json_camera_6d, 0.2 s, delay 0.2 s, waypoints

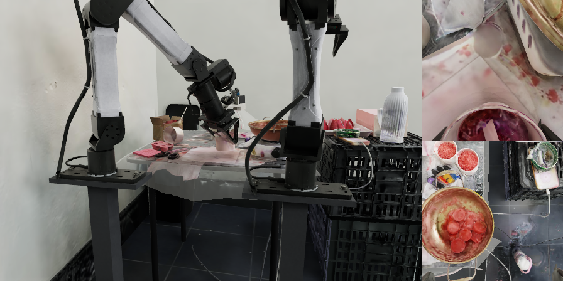R 286 -242 851, 10 77 63, 98 2 -19, 92. L 46 -8 942, 40 78 48, 62 16 -77, 68. Camera 248, 0 -98 -21
{"right": {"position": [0.286, -0.242, 0.851], "rotation": [0.158, -0.638, 0.753, 0.982, 0.022, -0.188], "gripper": 0.092}, "left": {"position": [0.046, -0.008, 0.942], "rotation": [0.674, -0.608, 0.421, 0.621, 0.156, -0.768], "gripper": 0.068}}

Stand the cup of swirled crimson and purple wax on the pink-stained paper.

{"right": {"position": [0.286, -0.242, 0.851], "rotation": [0.158, -0.639, 0.753, 0.982, 0.022, -0.188], "gripper": 0.092}, "left": {"position": [0.046, -0.003, 0.946], "rotation": [0.665, -0.618, 0.418, 0.627, 0.160, -0.762], "gripper": 0.064}}
